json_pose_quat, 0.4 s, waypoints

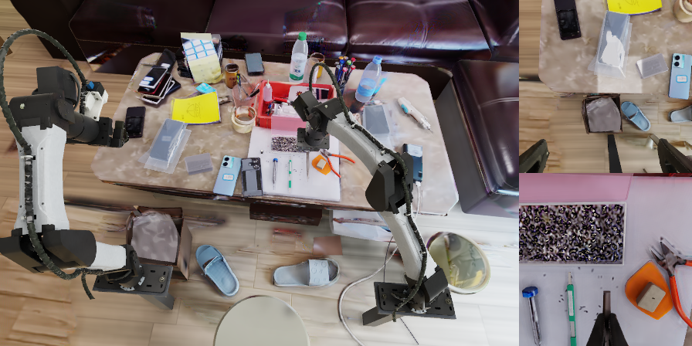R 443 -97 98, 25 4 -97, 1 -100 -4, 6. L 273 445 318, 48 -1 -88, -1 -100 1, 93. Camera -198 31 944, 53 3 -85, 7 -100 1
{"right": {"position": [0.443, -0.097, 0.098], "rotation": [0.019, -0.992, -0.003, -0.126], "gripper": 0.006}, "left": {"position": [0.273, 0.445, 0.318], "rotation": [0.005, 0.969, -0.004, 0.247], "gripper": 0.093}}

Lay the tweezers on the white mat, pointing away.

{"right": {"position": [0.430, -0.090, 0.041], "rotation": [0.002, -0.996, -0.002, -0.094], "gripper": 0.000}}
